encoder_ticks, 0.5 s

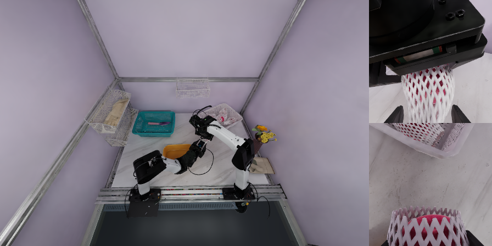R joints 39 112 107 -80 28 69, 348 -117 180, 35 -31 -88, -53 -84 8, 68. L joints -62 104 42 57 -27 8, 288 -77 170, 82 -57 -7, -57 -80 -18, 53. Camera -127 54 891, 64 -1 -77, -1 -100 0
2494,3321,3269,1135,2362,2835,68,1337,3236,2530,2700,1736,2142,53

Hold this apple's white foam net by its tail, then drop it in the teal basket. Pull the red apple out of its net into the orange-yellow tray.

2494,3321,3269,1131,2362,2835,57,1338,3239,2527,2705,1736,2142,22
